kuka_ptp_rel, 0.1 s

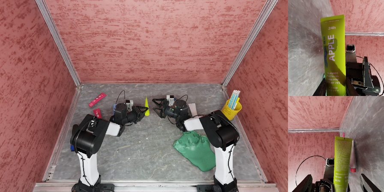R joints 23 121 58 54 -33 85, 451 -5 129, 54 83 -14, -5 -13 -99, 74. L joints -20 111 46 49 35 -80, 415 49 118, 54 -81 -23, 11 -20 97, 27. Camera -113 64 898, 64 0 -77, 0 -100 1

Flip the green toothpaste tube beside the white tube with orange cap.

R: PTP_REL {A1 0.40, A2 0.86, A3 0.73, A4 0.68, A5 0.44, A6 0.76}
R: GRIP(74.6)
L: PTP_REL {A1 -0.14, A2 0.50, A3 -0.08, A4 1.07, A5 -0.25, A6 -0.57}
L: GRIP(0.0)
